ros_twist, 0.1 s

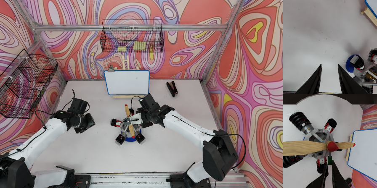R 289 -36 168, 35 49 -80, 83 23 51, 9. L 271 231 127, 36 -10 -93, 45 -85 27, 37. Camera -124 -58 881, 64 0 -77, -1 -100 0

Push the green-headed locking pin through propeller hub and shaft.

right_twist: {linear: {x: -0.003, y: 0.005, z: 0.000}, angular: {x: 0.00, y: 0.00, z: 0.00}}
right_gripper: {position: 0.000}
left_twist: {linear: {x: 0.000, y: 0.000, z: 0.000}, angular: {x: 0.00, y: 0.00, z: 0.00}}
left_gripper: {position: 0.037}
